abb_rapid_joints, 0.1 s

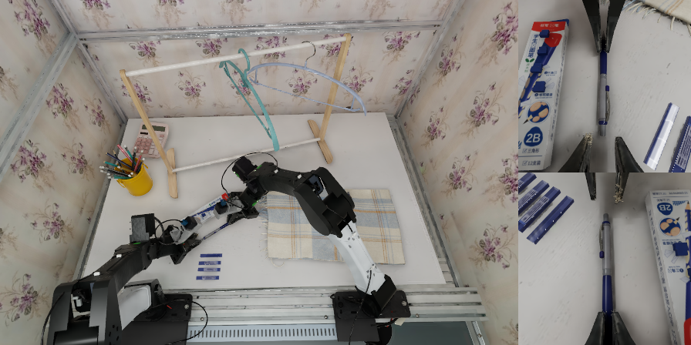R joints 43 137 97 -41 -44 -76, 267 105 14, -38 59 -71, 84 54 0, 8. L joints 6 64 10 -10 43 52, 197 211 30, 41 -63 -66, -83 -55 1, 23. Camera -129 -7 923, 54 1 -84, -1 -100 -2
T_ROB_R: MoveAbsJ [42.9,136.6,97.4,-40.6,-43.9,-75.5], vmax, fine, tool0;
T_ROB_R: g_MoveTo 8.3;
T_ROB_L: MoveAbsJ [6.2,63.7,10.1,-9.8,42.6,51.8], vmax, fine, tool0;
T_ROB_L: g_MoveTo 22.6;

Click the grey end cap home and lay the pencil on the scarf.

T_ROB_R: MoveAbsJ [43.1,136.3,96.5,-40.2,-44.7,-74.8], vmax, fine, tool0;
T_ROB_R: g_MoveTo 0.0;
T_ROB_L: MoveAbsJ [6.3,63.6,10.4,-9.9,43.8,52.0], vmax, fine, tool0;
T_ROB_L: g_MoveTo 23.7;
